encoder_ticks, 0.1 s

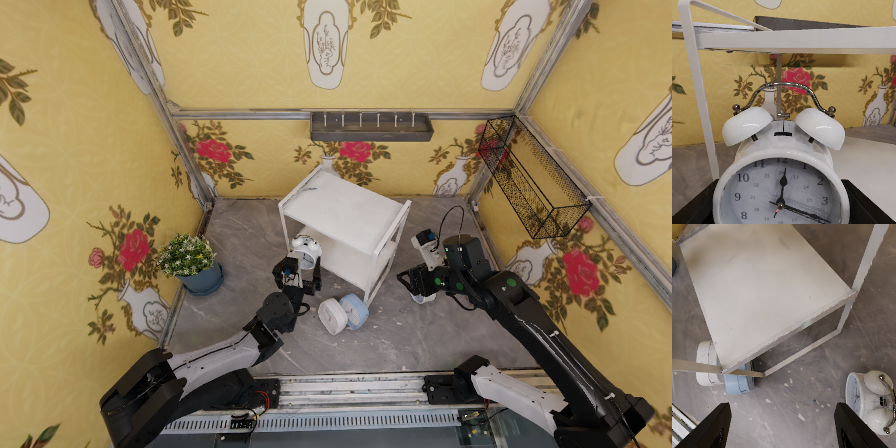R joints 27 56 61 -52 -11 8, 234 -153 245, 53 47 -71, 46 -86 -22, 68. L joints -47 61 17 49 -33 2, 289 133 238, 97 -23 7, -23 -97 1, 78. Camera -130 61 894, 64 -2 -77, -2 -100 1
2350,2682,2746,1461,1926,2136,68,1508,2748,2240,2604,1669,2070,78

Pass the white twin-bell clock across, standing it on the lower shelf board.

2353,2681,2736,1453,1926,2139,68,1559,2864,2307,2664,1718,2065,37
